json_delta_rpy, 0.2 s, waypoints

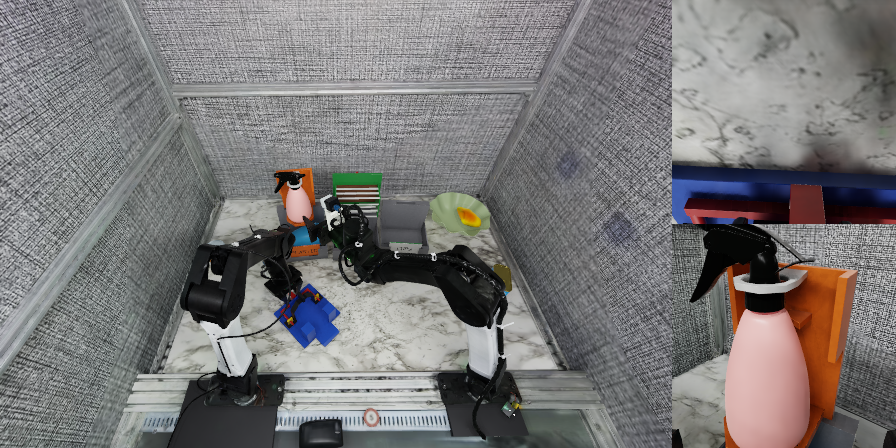R 420 112 253, 82 58 2, 58 -82 3, 92. L 256 210 35, -20 -18 -96, 71 -71 -2, 40. Camera -156 56 856, 66 1 -75, -1 -100 -2

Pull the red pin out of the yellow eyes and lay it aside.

{"right": {"position": {"x": 0.0, "y": -0.1, "z": 0.7}, "rotation": {"roll": -0.7, "pitch": 0.3, "yaw": -0.4}, "grip": 1.00}, "left": {"position": {"x": 3.8, "y": -1.6, "z": -2.3}, "rotation": {"roll": -0.5, "pitch": -1.0, "yaw": 0.0}}}
